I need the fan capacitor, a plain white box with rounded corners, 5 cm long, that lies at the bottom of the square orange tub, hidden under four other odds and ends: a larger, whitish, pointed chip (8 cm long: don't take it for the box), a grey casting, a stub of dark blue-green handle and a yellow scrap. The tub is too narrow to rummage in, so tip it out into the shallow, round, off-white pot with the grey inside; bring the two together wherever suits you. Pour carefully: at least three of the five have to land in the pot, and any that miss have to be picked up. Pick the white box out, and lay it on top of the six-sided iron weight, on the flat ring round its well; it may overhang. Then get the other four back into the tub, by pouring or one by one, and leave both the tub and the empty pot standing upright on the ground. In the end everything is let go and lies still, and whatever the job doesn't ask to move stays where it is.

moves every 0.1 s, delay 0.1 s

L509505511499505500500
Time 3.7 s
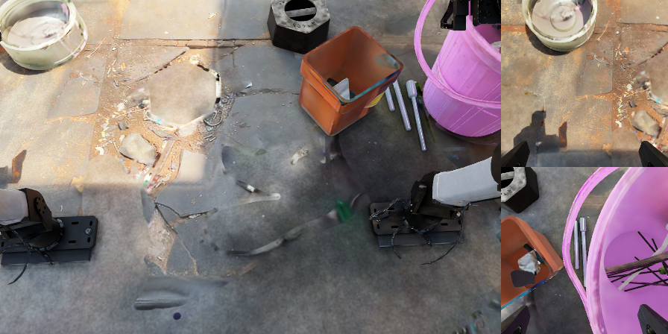C567 R600620374496589545600503502095 L381619365499590543600499503095

L518511521498509500500
L519511523497509500500
L519513529498509500500
L519513532500509500500
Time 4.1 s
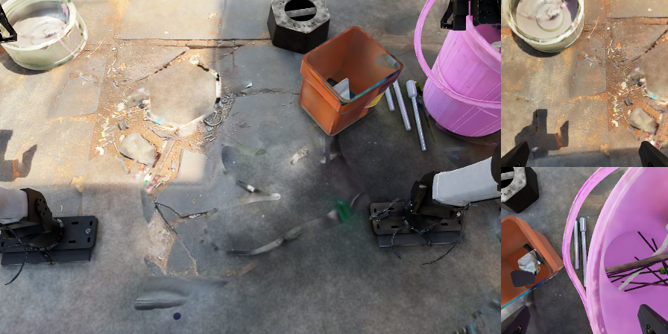C567 R600620374496589545600503502095 L387624371505593538600498493095

L522512537501510500500
L517508531502508500500
L514509533502506500500
L513509536504505500500
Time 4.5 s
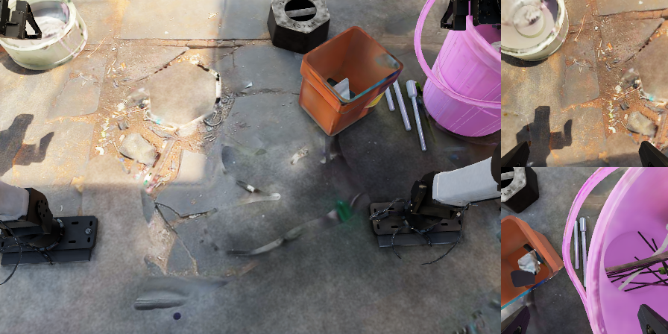C567 R600620374496589545600503502095 L392630378507594534599497486095

L516512542504506500500
L513509536504505500500
L509509538504503499487
L505509540505501499487
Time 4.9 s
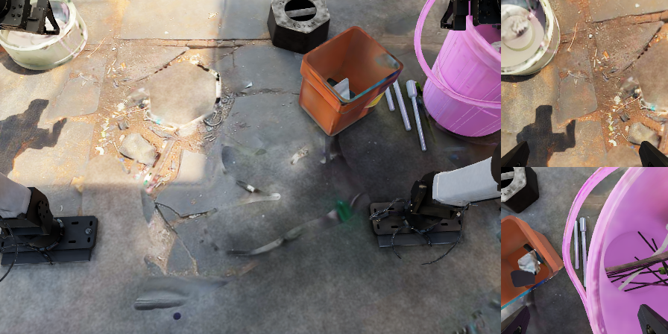C567 R600620374496589545600503502095 L395636389509594533598497482086

L505513545506501499493
L505511537505501499500
L502512537505500499491
L498511540507498499491
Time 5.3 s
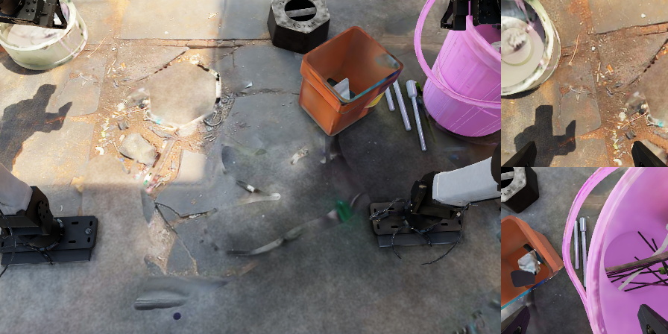C567 R600620374496589545600503502095 L396642397509594533598497481078

L495514546507497499495
L495511538506497499500
L493511539506497499491
L489511539507497499491
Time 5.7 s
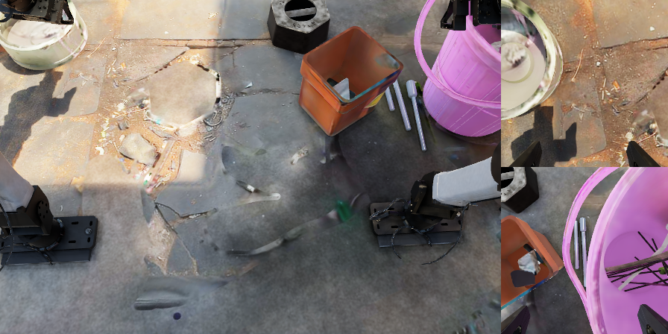C567 R600620374496589545600503502095 L395649407509593535598497482070

L485514545508496499495
L488513537507496499500
L489515537507497499500
L490514537507498500500
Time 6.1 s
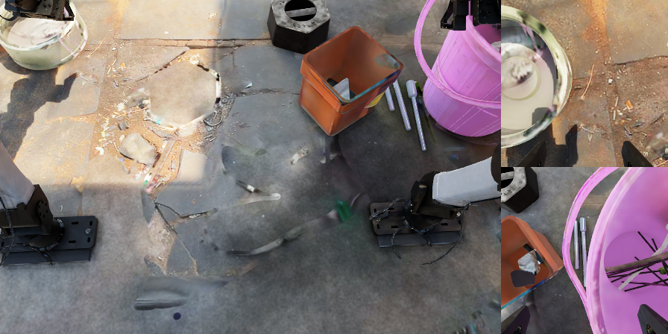C567 R600620374496589545600503502095 L392655416508592538599498485065

L489515539507498500500
L489515536507498500500
L491508526506498500500
L494505522506499500500
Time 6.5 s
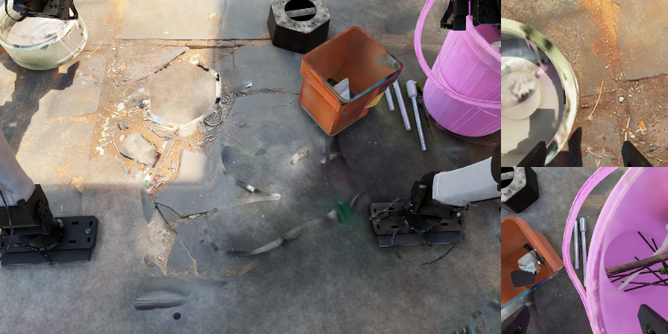C567 R600620374496589545600503502095 L389662424507591541599498486065

L495504520505499500500
L495507519505499500500
L495509518504499500500
L495508516503499500500
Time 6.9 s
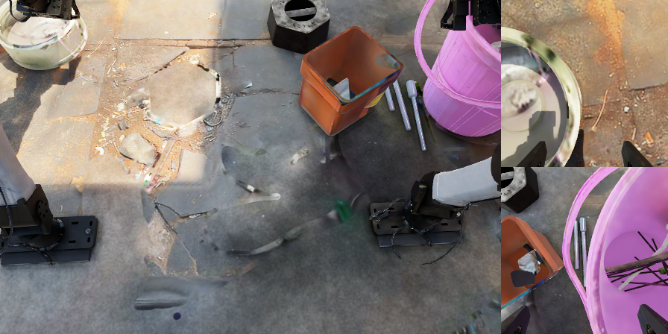C567 R600620374496589545600503502095 L389664427507590543599499486065

L495508514503499500500
L495508513
L495506513503499500500
L495506512
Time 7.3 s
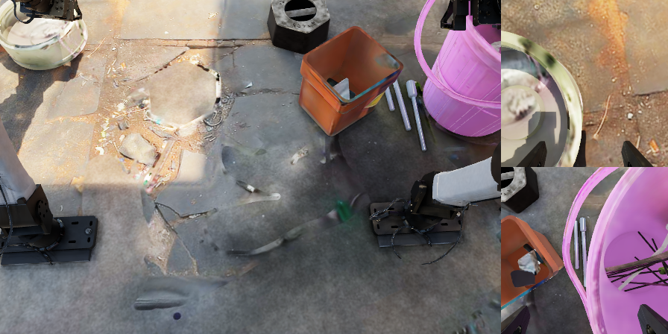C567 R600620374496589545600503502095 L389666429507590544599499486065

L495506510
L495504509
L495502508
L496501508
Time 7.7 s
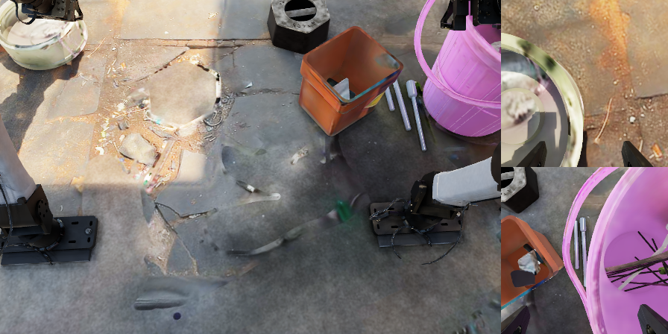C567 R600620374496589545600503502095 L388668430507590544599499486065

L496501508
L496501507
L496500507
L498498505
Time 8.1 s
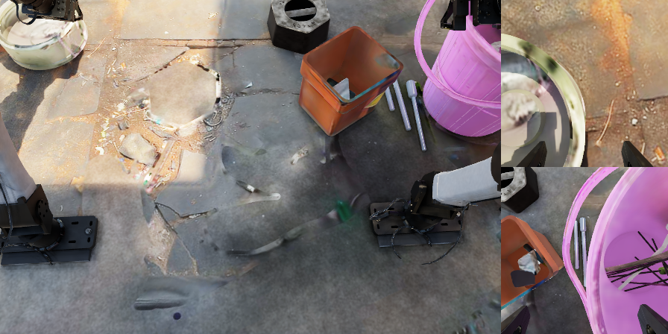C567 R600620374496589545600503502095 L388669431507590544599499487065

L499497504
L501498502
hold
hold
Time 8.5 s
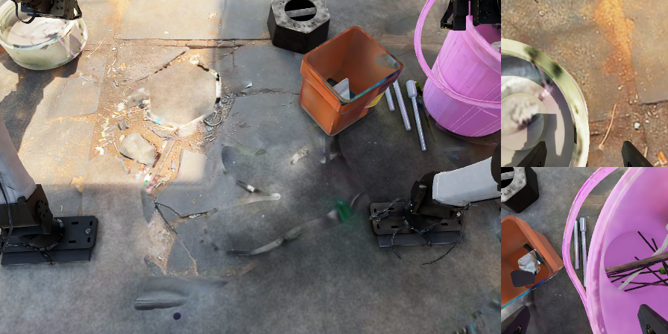C567 R600620374496589545600503502095 L387668432506589545599499487065

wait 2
L502514505500500500491
L503528510500500500491
L503531510500500500495
L503538510499500500494
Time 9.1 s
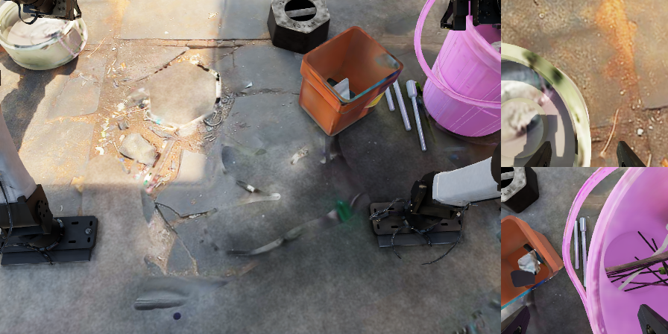C567 R600620374496589545600503502095 L387674435506589546599499487056

L503540510499500500494
L503534508
L504530504
L504523503
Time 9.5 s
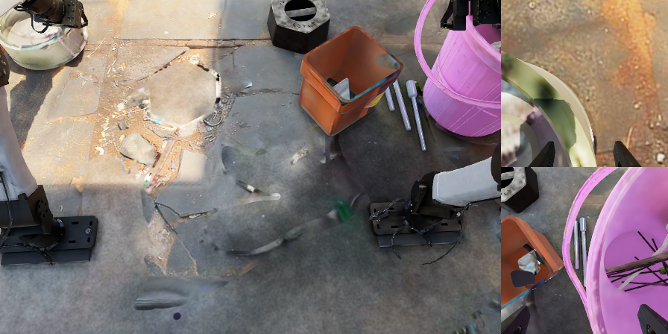C567 R600620374496589545600503502095 L387683438507589545599499488051

L505515501
L504512498
L505510496498500500460
L505509495498500500460
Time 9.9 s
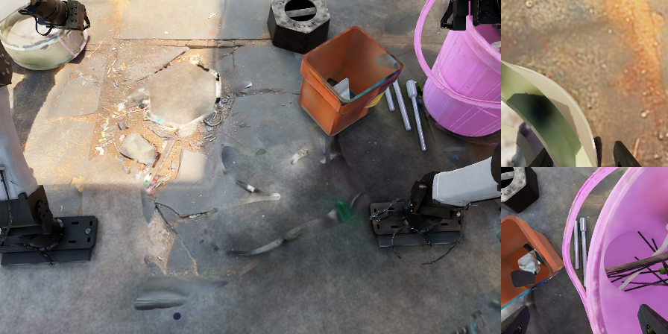C567 R600620374496589545600503502095 L387684439506588547599499488024

L505510494498500500468
L505509494498501500486
L504509494498501500487
L504509494498502501487
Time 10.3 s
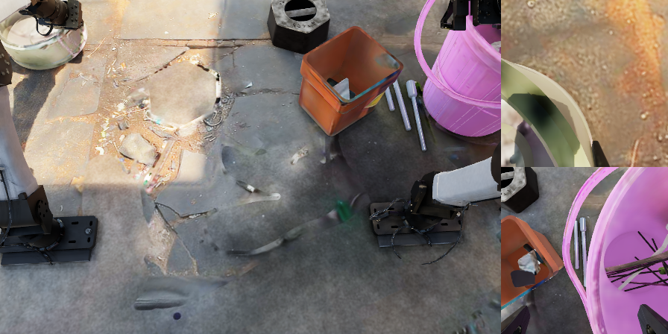C567 R600620374496589545600503502095 L387684439506588547599499489014

L504509494497502501490
L504509494497502501490
L504498494497502501490
L504486494497502501490
L504477495498502501490
L504468495498502501490
L504468497
L503469500
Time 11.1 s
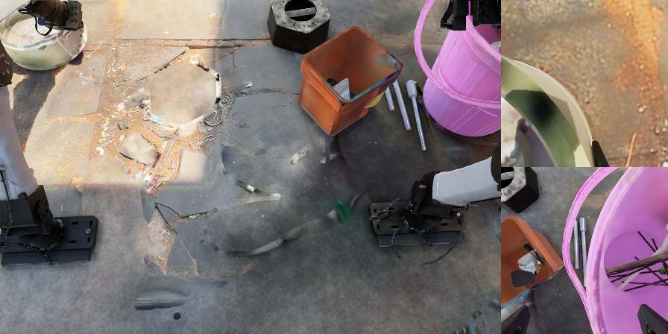C567 R600620374496589545600503502095 L387683437507590543599498489014

L501470504503501501490
L500470506504501501490
L501469507505500500490
L501470508505500501490
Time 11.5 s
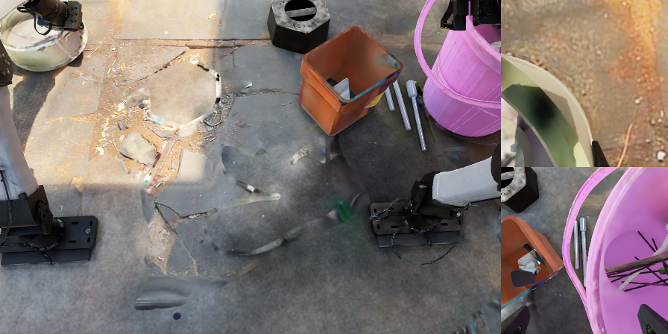C567 R600620374496589545600503502095 L388683435507591540599498488014

L500471510506500501490
L499473512507500501490
L495476514509499502490
L493480513508499503490
